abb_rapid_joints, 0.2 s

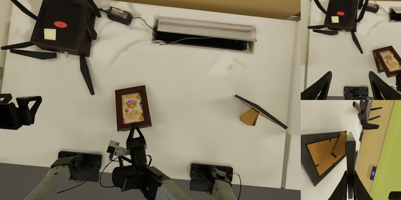R joints 82 103 55 0 56 -48, 196 66 110, 87 25 -42, 40 13 91, 13. L joints 14 77 98 -84 6 11, 276 360 305, 46 0 -89, 2 -100 1, 79. Camera 298 25 707, 2 -2 -100, 10 -99 2
T_ROB_R: MoveAbsJ [81.7,103.2,55.0,0.1,55.8,-48.4], vmax, fine, tool0;
T_ROB_R: g_MoveTo 12.9;
T_ROB_L: MoveAbsJ [13.8,77.4,98.2,-84.0,6.1,11.4], vmax, fine, tool0;
T_ROB_L: g_MoveTo 79.2;

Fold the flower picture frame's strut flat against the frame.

T_ROB_R: MoveAbsJ [81.6,103.1,54.4,0.5,55.3,-48.5], vmax, fine, tool0;
T_ROB_R: g_MoveTo 0.0;
T_ROB_L: g_MoveTo 80.1;
